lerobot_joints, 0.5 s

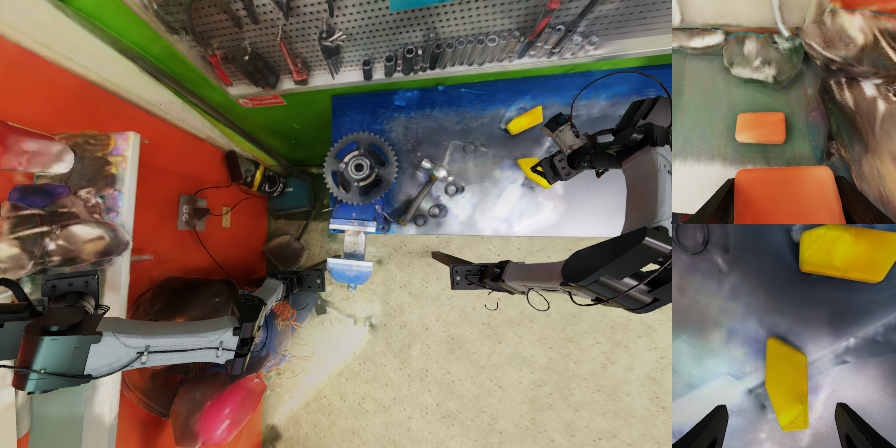R joints -31 100 74 -56 -14 -59, 317 -453 86, 23 14 -96, 49 -87 -1, 76. L joints 72 79 124 -82 -11 -12, 60 596 450, 7 81 -58, 100 -5 6, 70. Camera 150 -11 826, 5 19 -98, -6 -98 -20
{"right_j1.pos": -30.7, "right_j2.pos": 100.4, "right_j3.pos": 74.4, "right_j4.pos": -56.3, "right_j5.pos": -13.7, "right_j6.pos": -58.9, "right_grip.pos": 83, "left_j1.pos": 71.5, "left_j2.pos": 78.5, "left_j3.pos": 124.1, "left_j4.pos": -81.6, "left_j5.pos": -11.0, "left_j6.pos": -11.8, "left_grip.pos": 76}

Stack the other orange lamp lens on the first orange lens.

{"right_j1.pos": -31.8, "right_j2.pos": 102.2, "right_j3.pos": 74.3, "right_j4.pos": -55.9, "right_j5.pos": -13.0, "right_j6.pos": -59.4, "right_grip.pos": 84, "left_j1.pos": 72.4, "left_j2.pos": 79.2, "left_j3.pos": 124.3, "left_j4.pos": -82.4, "left_j5.pos": -12.9, "left_j6.pos": -10.0, "left_grip.pos": 59}
